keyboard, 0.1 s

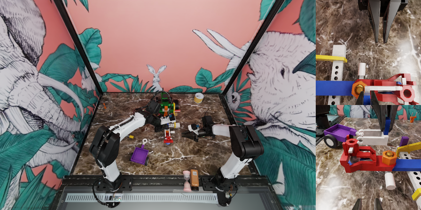R 184 793 390, -97 26 -2, -3 -2 100, 14. L 73 738 413, 68 73 3, 4 0 -100, 6. Camera 880, 1 77 63, 100 -2 0

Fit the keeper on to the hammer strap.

R> x1 L> a1 f2 x6
